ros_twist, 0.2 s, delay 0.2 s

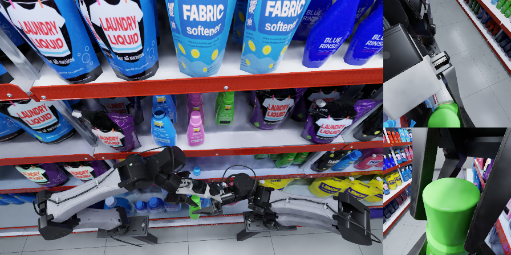R 30 5 222, -20 98 -7, 98 20 -5, 47. L 33 -3 279, -31 -67 -67, -93 36 7, 30. Camera -136 -3 969, 54 1 -84, -3 -100 -3

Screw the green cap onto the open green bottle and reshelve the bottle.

right_twist: {linear: {x: 0.000, y: 0.000, z: -0.003}, angular: {x: 0.01, y: 0.00, z: 0.03}}
right_gripper: {position: 0.002}
left_twist: {linear: {x: 0.000, y: 0.003, z: -0.002}, angular: {x: -0.02, y: 0.00, z: 0.00}}
left_gripper: {position: 0.049}
